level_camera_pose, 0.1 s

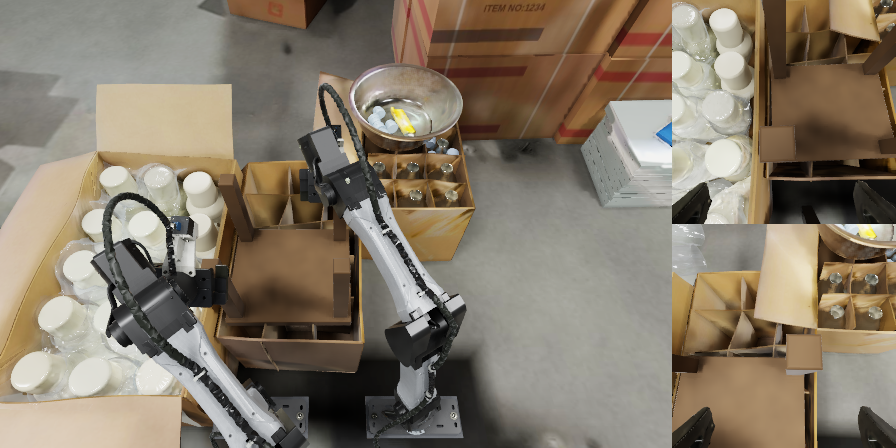R -6 635 520, -3 75 67, 100 1 3, 93. L -249 631 309, 1 74 67, 100 2 -3, 92. Camera 1286, 0 84 55, 100 0 0
R499659380497575567600501503093 L438658327501574567600502497092

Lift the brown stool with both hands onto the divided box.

R500662378500578562600498503093 L436661326501579561600499500093
